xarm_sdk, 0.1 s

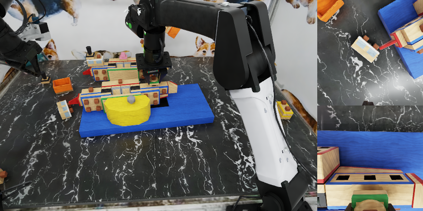R 400 -50 118, 21 3 -98, 11 -99 -1, 30. L 345 279 195, 27 -17 -95, -41 -91 5, 0. Camera -158 -35 505, 74 -4 -67, -6 -100 0
right.set_servo_cartesian([400.1, -50.5, 118.2, -179.7, -11.9, 6.5])
right.set_gripper_position(279)
left.set_servo_cartesian([345.0, 278.6, 195.3, 177.2, -18.4, -23.4])
left.set_gripper_position(0)

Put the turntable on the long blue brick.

right.set_servo_cartesian([400.2, -50.4, 113.5, -179.9, -11.6, 6.4])
right.set_gripper_position(0)
left.set_servo_cartesian([345.0, 278.6, 195.2, 177.2, -18.3, -23.3])
